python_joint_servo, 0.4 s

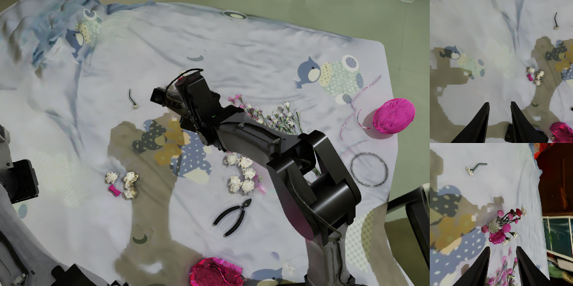R joints 32 115 76 -6 14 -44, 469 44 90, 70 15 -69, 69 -40 61, 45. L joints 42 79 76 -67 10 26, 239 383 202, 34 9 -94, 25 -97 0, 36. Camera -27 33 886, 43 -3 -90, -8 -100 0
right.servo_j([0.554, 2.002, 1.332, -0.108, 0.249, -0.774])
right.gripper.move(0.045)
left.servo_j([0.741, 1.387, 1.329, -1.174, 0.182, 0.461])
left.gripper.move(0.036)

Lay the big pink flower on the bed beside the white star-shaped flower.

right.servo_j([0.538, 2.106, 1.413, -0.126, 0.201, -0.757])
left.gripper.move(0.037)
